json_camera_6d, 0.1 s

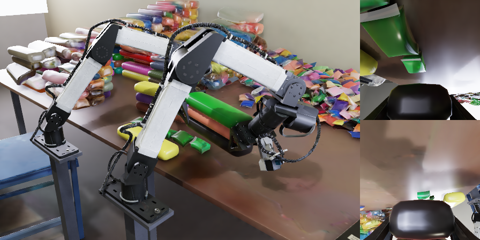R 175 72 935, -35 53 77, -85 17 -50, 69. L 55 -4 1111, 28 95 -12, 86 -19 48, 70. Camera 529, 0 -92 -40
{"right": {"position": [0.175, 0.072, 0.935], "rotation": [0.397, 0.830, -0.391, -0.847, 0.168, -0.504], "gripper": 0.069}, "left": {"position": [0.055, -0.004, 1.111], "rotation": [-0.437, 0.235, 0.868, 0.856, -0.188, 0.482], "gripper": 0.070}}

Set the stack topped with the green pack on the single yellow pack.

{"right": {"position": [0.150, 0.060, 0.937], "rotation": [0.445, 0.808, -0.385, -0.834, 0.217, -0.508], "gripper": 0.045}, "left": {"position": [0.027, -0.015, 1.111], "rotation": [-0.417, 0.256, 0.872, 0.845, -0.245, 0.476], "gripper": 0.045}}
